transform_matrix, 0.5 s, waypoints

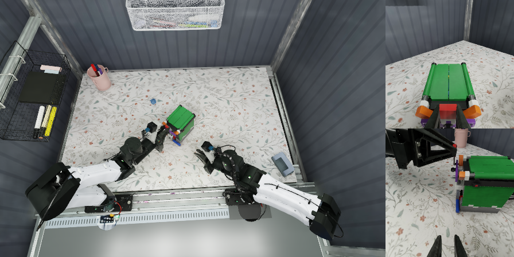R 165 -91 134, 57 74 -35, 79 -61 0, 15. L 269 43 167, 74 -66 -13, -66 -75 0, 17. Camera -146 -48 965, 46 -3 -89, -5 -100 0
right matrix: 0.213 0.793 0.571 0.165 0.279 -0.609 0.742 -0.091 0.936 0.001 -0.351 0.134; gripper: 0.015
left matrix: 0.097 -0.665 0.741 0.269 -0.092 -0.747 -0.658 0.043 0.991 -0.005 -0.134 0.167; gripper: 0.017

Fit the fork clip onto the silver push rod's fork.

right matrix: 0.214 0.793 0.570 0.165 0.279 -0.609 0.743 -0.091 0.936 0.000 -0.352 0.134; gripper: 0.016
left matrix: 0.104 -0.660 0.744 0.272 -0.100 -0.751 -0.652 0.044 0.990 -0.006 -0.144 0.157; gripper: 0.012
